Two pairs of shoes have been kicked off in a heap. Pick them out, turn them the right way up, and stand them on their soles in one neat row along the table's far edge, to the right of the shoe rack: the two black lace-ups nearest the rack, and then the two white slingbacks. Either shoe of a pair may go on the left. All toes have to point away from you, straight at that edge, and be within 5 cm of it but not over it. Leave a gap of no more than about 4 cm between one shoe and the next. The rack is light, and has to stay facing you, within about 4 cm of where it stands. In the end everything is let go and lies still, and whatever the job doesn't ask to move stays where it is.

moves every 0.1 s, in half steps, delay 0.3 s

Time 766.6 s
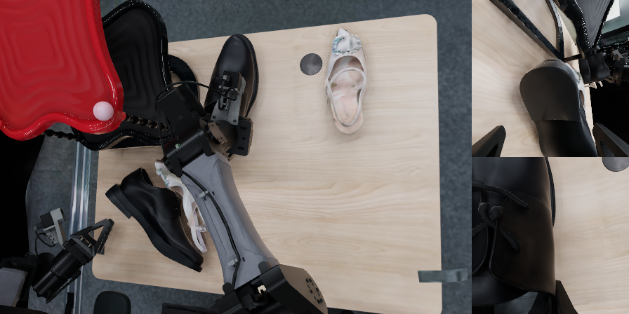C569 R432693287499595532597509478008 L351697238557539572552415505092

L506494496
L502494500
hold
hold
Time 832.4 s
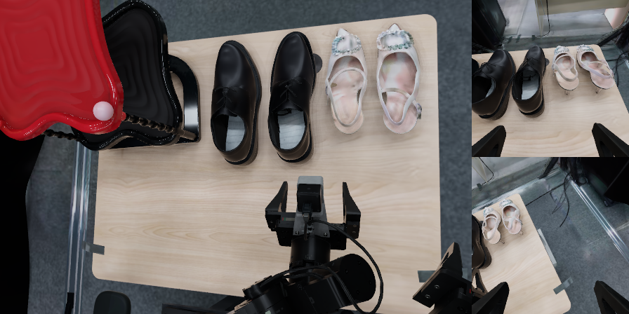C569 R530635230524575561588511453091 L473666256499552585600509496091

L478484494
L478482496
L478482496
L480480497502496496500
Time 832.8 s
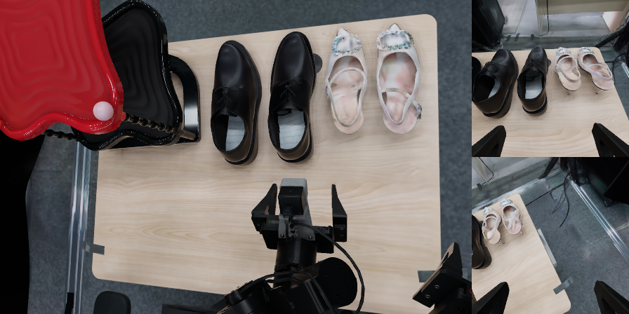C569 R530635230524575561588511453091 L470663255500553585600506496091

L486482499502496496500
L492490499
L496498502
hold
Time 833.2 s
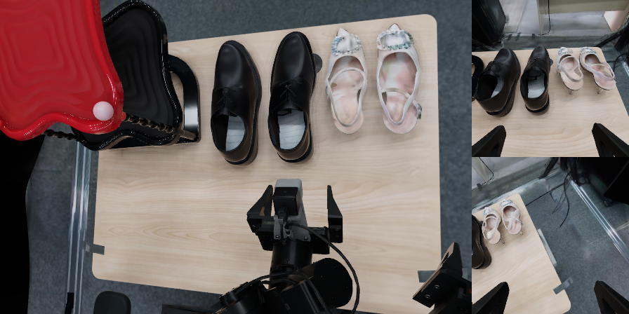C569 R530635230524575561588511453091 L468662255500553585600505497091

hold
hold
hold
hold
